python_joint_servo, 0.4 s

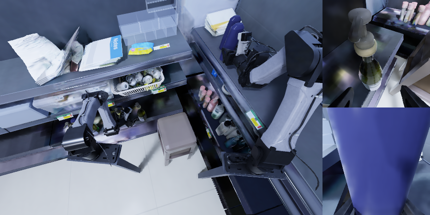R joints -3 123 53 66 -19 -3, 537 -277 627, 96 28 -9, 28 -96 1, 57. L joints 18 201 77 84 48 31, 338 287 188, 70 -56 -44, -62 -79 2, 70. Camera -84 -1 1078, 49 8 -87, 8 -100 -5
right.servo_j([-0.045, 2.145, 0.919, 1.145, -0.340, -0.054])
right.gripper.move(0.057)
left.servo_j([0.309, 3.505, 1.342, 1.470, 0.834, 0.542])
left.gripper.move(0.070)

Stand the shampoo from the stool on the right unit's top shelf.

right.servo_j([-0.090, 2.255, 1.022, 1.191, -0.240, -0.021])
right.gripper.move(0.016)
